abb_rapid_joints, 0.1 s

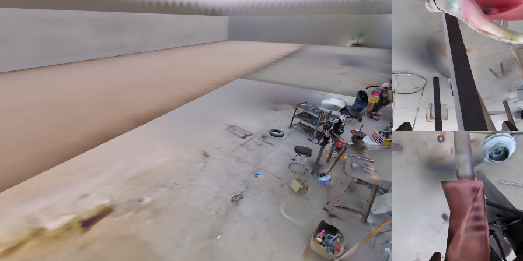R joints 80 61 63 -88 5 61, 40 -165 869, 9 6 -99, 32 -95 -2, 37. L joints 116 132 44 -28 2 17, -63 450 544, 23 -40 -89, 97 21 16, 72. Camera 933 -3725 2513, -70 52 -49, 59 80 0
T_ROB_R: MoveAbsJ [80.1,60.8,63.3,-88.5,4.6,61.4], vmax, fine, tool0;
T_ROB_R: g_MoveTo 36.5;
T_ROB_L: MoveAbsJ [116.1,132.3,43.8,-28.5,1.7,16.5], vmax, fine, tool0;
T_ROB_L: g_MoveTo 72.0;

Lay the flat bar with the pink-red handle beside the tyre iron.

T_ROB_R: MoveAbsJ [62.2,53.1,65.8,-90.7,0.5,58.7], vmax, fine, tool0;
T_ROB_R: g_MoveTo 0.0;
T_ROB_L: MoveAbsJ [136.9,130.8,51.6,-34.5,4.4,38.5], vmax, fine, tool0;
T_ROB_L: g_MoveTo 72.2;
